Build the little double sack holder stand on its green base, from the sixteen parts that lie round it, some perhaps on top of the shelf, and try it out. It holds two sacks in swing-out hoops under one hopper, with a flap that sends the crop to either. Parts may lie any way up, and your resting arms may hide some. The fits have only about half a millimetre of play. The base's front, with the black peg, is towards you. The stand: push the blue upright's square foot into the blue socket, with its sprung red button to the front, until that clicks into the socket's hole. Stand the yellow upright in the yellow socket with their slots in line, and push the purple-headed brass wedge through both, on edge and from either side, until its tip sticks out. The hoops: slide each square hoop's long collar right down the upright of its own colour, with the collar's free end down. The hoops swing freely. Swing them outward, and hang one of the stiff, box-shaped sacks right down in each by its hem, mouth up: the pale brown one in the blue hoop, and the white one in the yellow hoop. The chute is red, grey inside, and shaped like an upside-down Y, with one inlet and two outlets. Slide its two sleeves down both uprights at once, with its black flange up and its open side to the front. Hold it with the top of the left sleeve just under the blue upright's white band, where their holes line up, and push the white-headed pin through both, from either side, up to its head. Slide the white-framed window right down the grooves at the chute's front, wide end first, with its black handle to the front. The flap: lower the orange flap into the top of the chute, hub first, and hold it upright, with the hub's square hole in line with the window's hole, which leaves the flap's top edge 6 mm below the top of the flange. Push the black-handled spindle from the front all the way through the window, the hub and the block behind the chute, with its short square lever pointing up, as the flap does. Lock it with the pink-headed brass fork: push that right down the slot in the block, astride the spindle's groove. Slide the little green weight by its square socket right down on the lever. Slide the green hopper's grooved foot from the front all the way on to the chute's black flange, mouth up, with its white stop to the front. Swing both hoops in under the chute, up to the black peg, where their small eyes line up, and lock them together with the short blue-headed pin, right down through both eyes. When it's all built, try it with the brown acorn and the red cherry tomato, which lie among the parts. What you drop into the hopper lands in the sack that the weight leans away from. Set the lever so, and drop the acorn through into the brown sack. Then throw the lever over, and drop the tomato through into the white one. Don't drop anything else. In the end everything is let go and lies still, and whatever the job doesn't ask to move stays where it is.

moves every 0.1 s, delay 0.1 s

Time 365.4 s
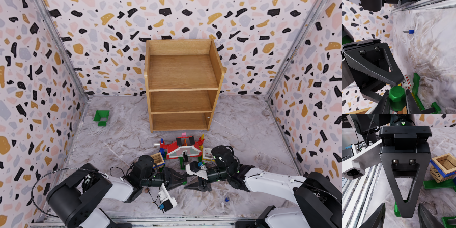C551 R515699319411545491494507600045 L518699322597525506476597494020

R498497505
R498496505
R498496505
R498496505
R498496504
R498497504
R498497503501501501466
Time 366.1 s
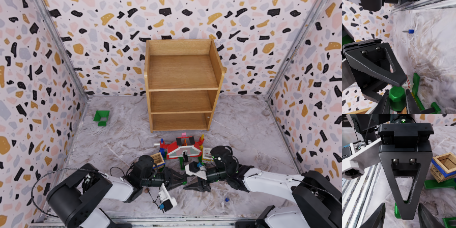C551 R515699319411545492494507600045 L518699322597525506476597494020

R499497503500500501466
R499497502500500501481
R499497500500499501487
R498497500501499501487
R499497500501499501487
R499497500
R499497500
R499497500
R499497500
R499497500
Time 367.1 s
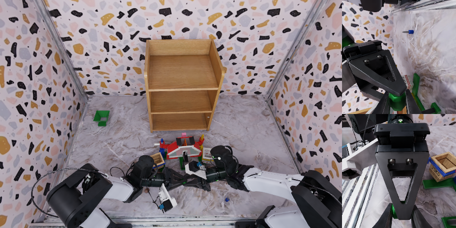C551 R515699320411546493495507600024 L518699321597525505476597494020

R499498500
R499498500
R499498500
R499498500
R499498500
R499498500
R499498500
R499498500
R499498500
R499498500
R499498500
R499498500
R499498500
R499498500
R499498500
R499498500
R499498500
R499498500
R499498500
hold
L500500500500500500523
L500500500500500500523
R500500499500500500489 L500500500500500500517
R501504496498500498489 L501498500
R501504496498500498489 L501498500
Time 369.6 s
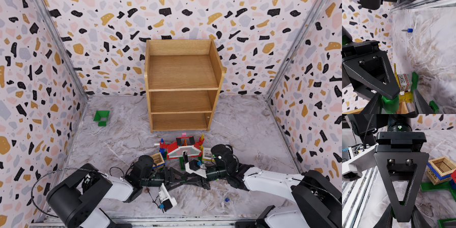C551 R515698321410544493495505600023 L518699322596526506475596492041

R501504496 L501498500
R501504496 L495502495499503502500
R501504497498501499490 L490506491498506505500
R500504497 L482494494496504501500
R501505499498502498490 L476483499493502497500
R509503494496499496490 L476468508487498489500
R517500489494495495490 L479459514481496484500
R531494484491493495490 L485453515476498481500
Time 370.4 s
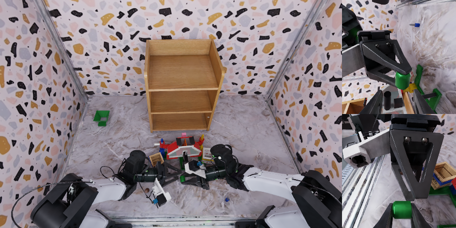C551 R513695320410542491491502600023 L511692326597521510481597487041

R543491480489493495490 L489445518476499479500
R548487477487495497490 L500446519483499482500
R548484473486497500490 L508452518489499485500
R536489486486505501490 L511470508494502491500
R526494501486512502490 L510485502496503495500
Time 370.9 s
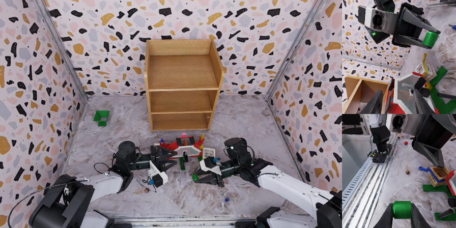C551 R526685318408537486486504599023 L509674336599502514504594466041

R508497518486515503490 L507495498498503498500
R497498529485518505490 L504498498
R489494536484519508490 L502499498
R485490541484521510490 L501499498
R485487539483520512490 L501499498
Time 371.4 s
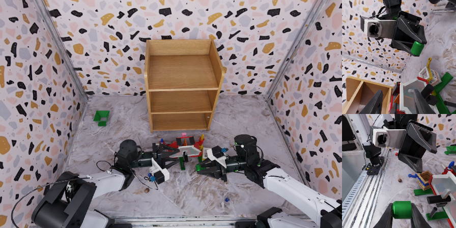C551 R526677325404526496499510599023 L510672336599499513506593463041

R485485536482519514490
R489486529482517513490
R492487524482515513490
R496497517483512508490
R499508512484510503490
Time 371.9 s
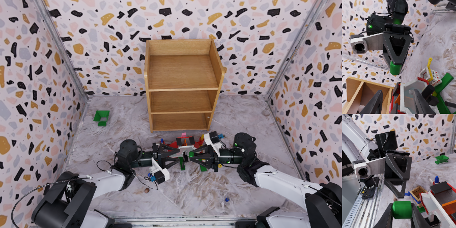C551 R520668334401509505507525597023 L511671336599499512506593463041

R501515510486509499490
R503517509489509498490
R504519510490508497490
R505519510491508497490
R505519510491508497490
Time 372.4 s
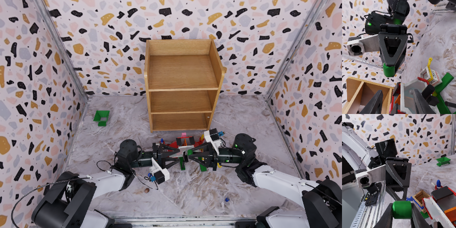C551 R519667334400506506507530595023 L511671336599499512506593463041

R505518509492508497490
R504516509493507497490
R503510507495506498490
R502506505497504498490
R501504502
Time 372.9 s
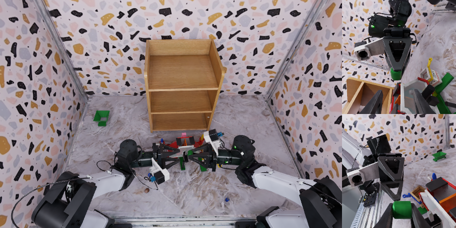C551 R519671336401509511513536592023 L511671336599499512506593464041

R501502500
hold
R500499498
R500498499
R500497499
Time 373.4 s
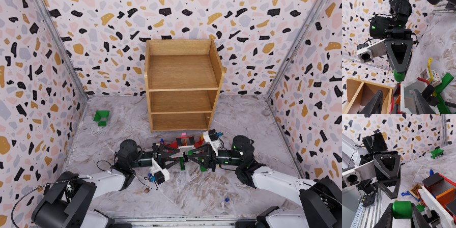C551 R520672337401511512516538591023 L511671336599499512506593464041

R500497499
R500497499
R500497499
R500498500
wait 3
L503498503501498499500
L507495505503496497500
L515496507503497497500
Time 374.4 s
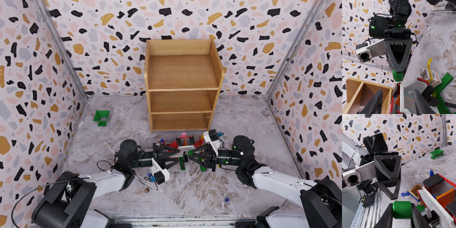C551 R520672337401510512515538591023 L511671335599499511505593463041

L520497509503497497500
L522496510502496497500
L521496510502495497500
L517495508501496498500
L513495506501498498500
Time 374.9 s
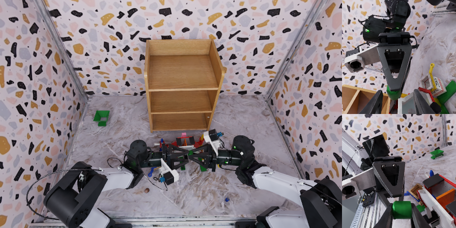C551 R520672337401510512515537591023 L520673336600498509505593465041

L507495505
L502498505
L500498505500497499500
L499497505500497499500
L499497505500497498500
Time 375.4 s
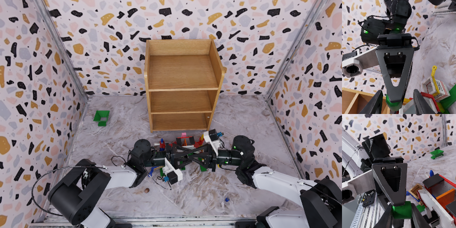C551 R520672337401510512515537591023 L523672336600498509505594465041

L499497504500497498500
L499498504
L499499502
L500500501500499500468
L500501500500500500468
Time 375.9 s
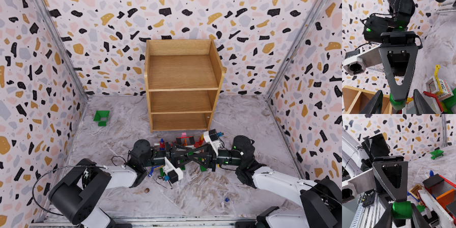C551 R520672337401510512515537592023 L523671337599496511508594466034

L500502500500500501483
L500501499500500500490
L500500499500500500490
L500500499501500500490
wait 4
R500501500499500500523
R500501500499500500523
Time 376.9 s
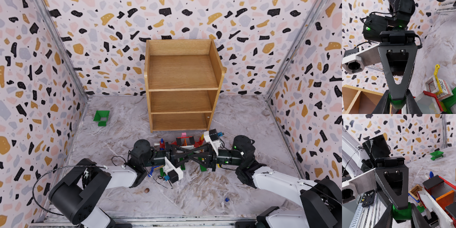C551 R520671337401510512515536592025 L523671337599496512508593465020

R500501500499500500517
hold
hold
hold
R506499495500497500500
R512497491501494500500
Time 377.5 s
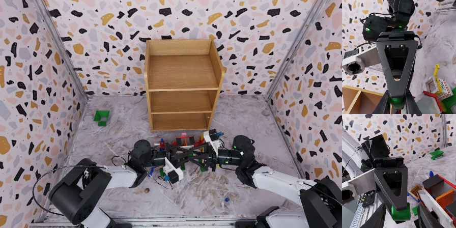C551 R520671337401510512515537592044 L523672337599496512508594466020

R525496492501495499500 L499500500501500500490
R534495494503498498500 L498499500503500500490
R544504500502504493506 L502498499495501501490
R549516506499510489506 L505497498486501501490
R555525508496514486500 L516494495473503502490
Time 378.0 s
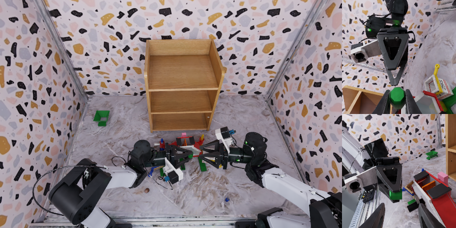C551 R532670339402512516519536591048 L523672337599497512507593465020

R558527508494515485500 L525488494464504502490
R559524499493515485500 L534480491456505502490
R557521490493514486500 L537478489451504503490
R551515477492512489500 L538476483446504505490
R545511470492510491500 L538474479444503506490
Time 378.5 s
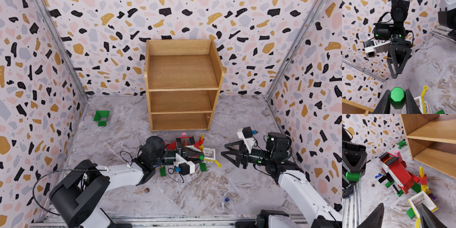C551 R557676345414530541550535579049 L534667332600502504501571430020

R535507468492509494500 L536479480444502509490
R527504468493508496500 L535486483444500512490
R516502475496506498500 L529493500445495515490
R511500485498504499500 L526500514447491517490
R503499491 L522510529448487518490
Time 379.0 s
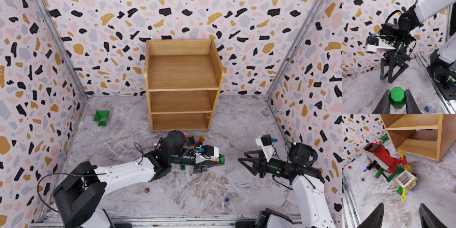C551 R573678338425540554566536566049 L549658326599511496494518402020

R499499494 L519515537449484519490
R498499495 L516519540450482519490
R498498496 L512519544451480518490
R498498496 L507521544452479518490
R498498497 L504523542452478517490
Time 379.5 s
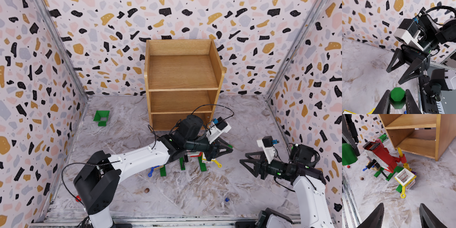C551 R574678337426540554567535566049 L558661340595530504515463408019

R499498497 L500525539452476517490
R499497498 L497526537453475517490
R499497499 L494526534454474517490
R499498499 L492526532455473516490
R499498500 L489526529458473515490
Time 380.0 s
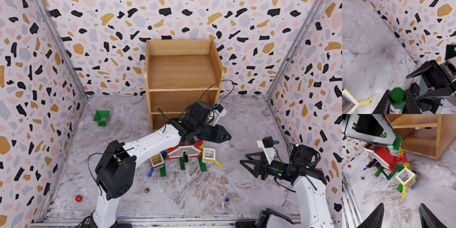C551 R574678337426541553567535566049 L560669356586550509547429447019

L487525525460474514490
L489520521467477511490
L492514517472480508490
L496509513481486505490
L499504511489490502490
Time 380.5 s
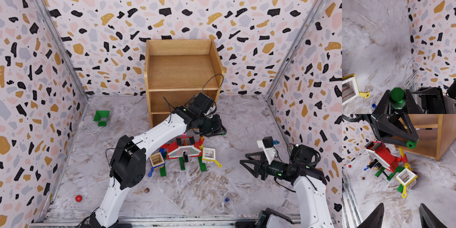C551 R573678337425540553566535566049 L559675366577563510564424492019

L499503507493494501490
L498502505496496501490
L498501504497498501490
L498500504
L498500504
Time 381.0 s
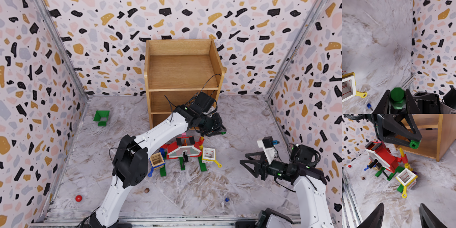C551 R573678337425540553566535566049 L559676367576565510565424500019

L498500503
L498501503
L498501502
hold
hold
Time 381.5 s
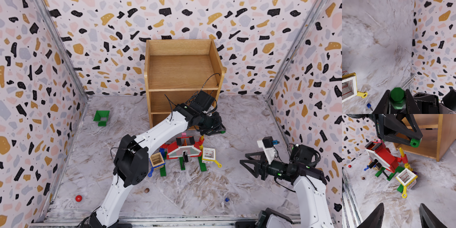C551 R573678337425540553566535566049 L558676369575566510566425502019

hold
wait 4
L501501493502498503490
L502502487504495507490
L496507484509488515490
L490510481513483522490
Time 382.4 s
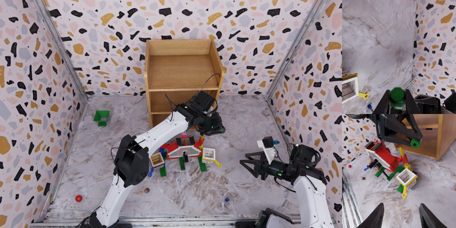C551 R573678337425540553566535566049 L558678368572568513568427503019

L479502478520478526490
L470490480526475528490
L460478481532473527490
L454470482536472527490
L448463481539472525490
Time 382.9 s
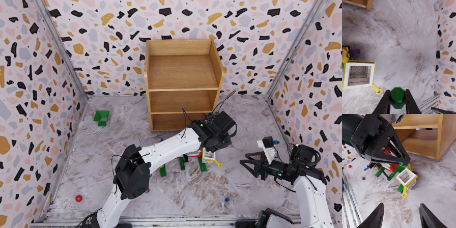C551 R573678337425540553566535566049 L556681356543580541587451504019

L446456481542473523490
L446451482545477520490
L448446485547481519490
L445457494544484520490
L445466502541486521490
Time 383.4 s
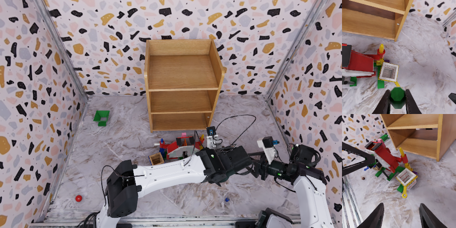C551 R573678337425540553566535566049 L544671343513560579596473504019

L442483507535487523490
L444492507530489524490
L452499504523492522490
L460502503519494520490
L471500505513495514490
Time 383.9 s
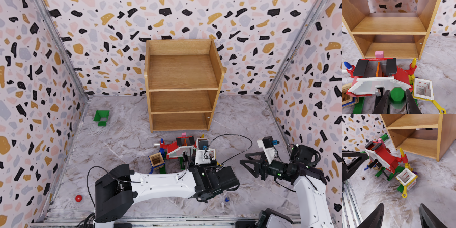C551 R573678337425540553566535566049 L527675344492534594600501508019

L477499507510496509490
L481493508508496505490
L481491508507495505490
L484486504506496503490
L486484502506496502490
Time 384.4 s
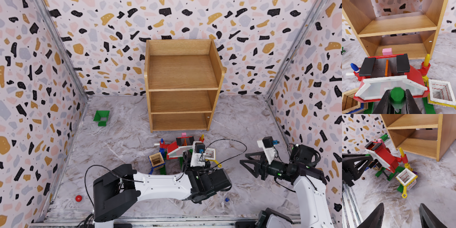C551 R573678337425540553566535566049 L522680346488529595599510510019

L487485500506497503490
L487485500506497503490
L487485500506497502490
L487485500506497502490
L488487500505497502490
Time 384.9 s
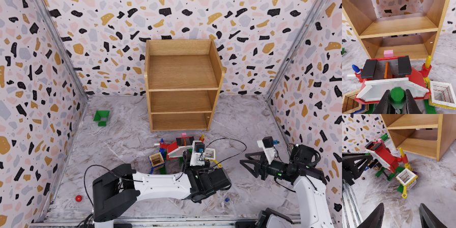C551 R573678337425540553566535566049 L521679347487527595599510510020

L492491500504498502490
L495497500502498502490
L497501500
hold
L500502500
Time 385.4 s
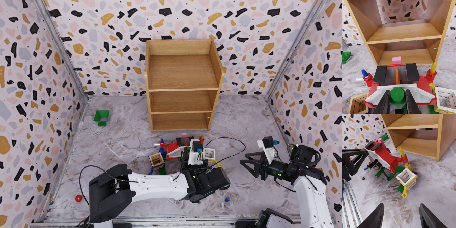C551 R573678337425540553566535566049 L519676347485523596599511513020

L501502500
L501502500
L502502500
L502501500
L502501500
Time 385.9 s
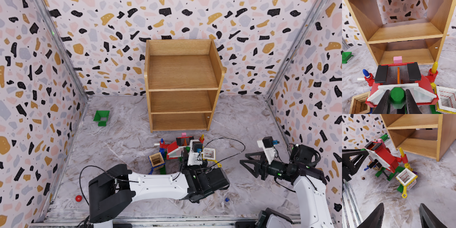C551 R573678337425540553566535566049 L518676346484523596598512513019

L503501500
L503501500
L503501500
L502502500
L501503500
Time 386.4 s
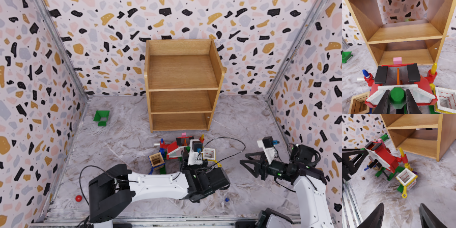C551 R573678337425540553566535566049 L519676347484523596598511514020

L501503500
L501502500
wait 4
L501504500500501501490
L502508501499501502490
L501508502
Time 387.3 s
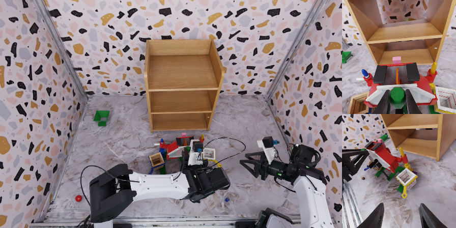C551 R573678337425540553566535566049 L519676347484523596598511514020

L499508502499500503490
L498506502
L497505502
L498505501
L498505501
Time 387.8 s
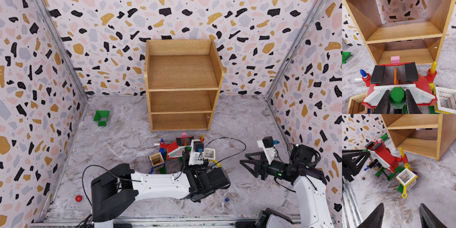C551 R573678337425540553566535566049 L519677347484523596598512514020

L498505500
L498505500
L498505500
L498504500
L499502500
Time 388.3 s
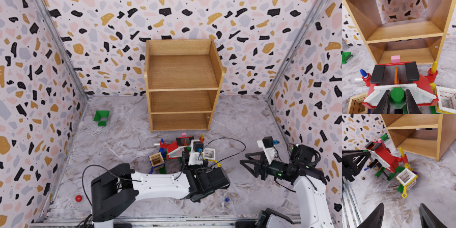C551 R573678337425540553566535566049 L519678347484523596598513514020

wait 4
L501500500
hold
L501501500
L501502499500501500490
L501504499
L501505499
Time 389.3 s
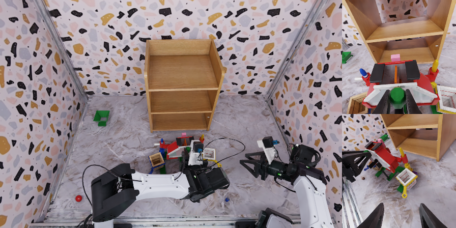C551 R573678337425540553566535566049 L519679348484523596598514513020

L502505499
L502506500
L501509500
L500507500
L500505500
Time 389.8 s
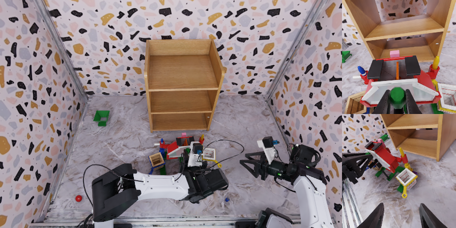C551 R573678337425540553566535566049 L519681347484523596598514513020

L500503501
L499503501
L499502501
L499502500
L498502500
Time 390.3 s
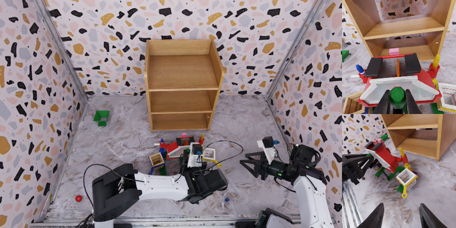C551 R573678337425540553566535566049 L519682348485523596598513512020

L498502500
L498502500
L498502500
L499502500
L500500500500500500490
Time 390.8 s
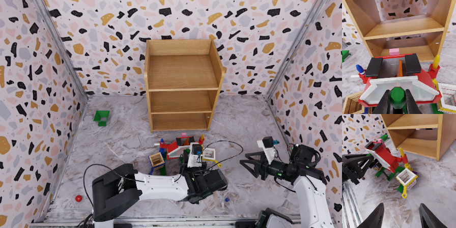C551 R573678337425540553566535566049 L519682348485523596598513513020

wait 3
L502500500499500507490
L505501500498500515490
L507501501497500521490
L507502501497500525490
L507503500497500526490
L507504500497500526490
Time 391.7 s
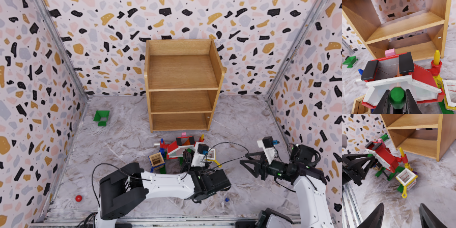C551 R573678337425540553566535566049 L520682348480522596594531513020

L505503500497500519490
L503502499498500511490
L502501499499500505520
L502501499499500502520
L502501499499500501515
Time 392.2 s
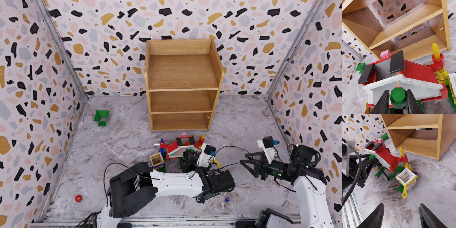C551 R573678337425540553566535566049 L522683348476520595587548512030

L503498500
L504496500
L503497500
L502499500
hold
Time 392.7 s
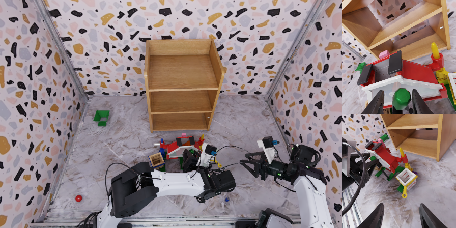C551 R573678337425540553566535566049 L522683348476520595587548512038

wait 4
L501499497501500501500
L501499495
L500498493
L500497491
L500496490
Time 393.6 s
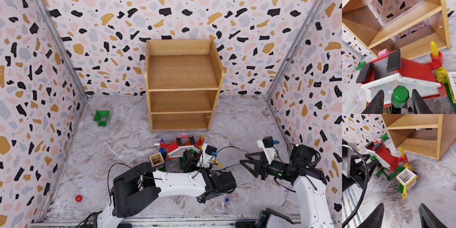C551 R573678337425540553566535566049 L523684347476521595587548512038

L499496490502500502500
L498498489500500502500
L497500489
L498498489
L498498489
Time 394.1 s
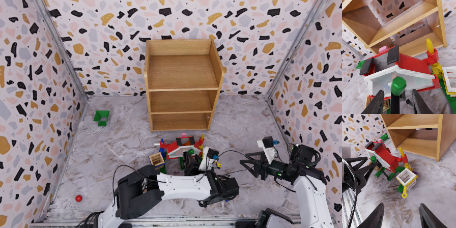C551 R573678337425540553566535566049 L524683344476521595587548511038

L497491490500499500500
L497485491500499498500
L494481496496498496500
L491482500493497496500
L486480505489496494500
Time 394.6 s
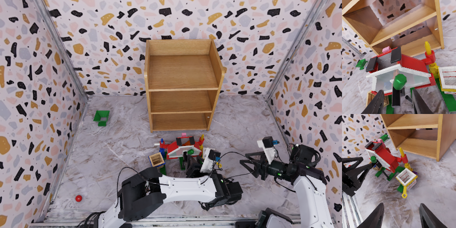C551 R573678337425540553566535566049 L525681341476523594589545512038

L482474509487495491500
L474471518485492489487
L469471523484491490487
L464477526483490493493
L461482526482490495500
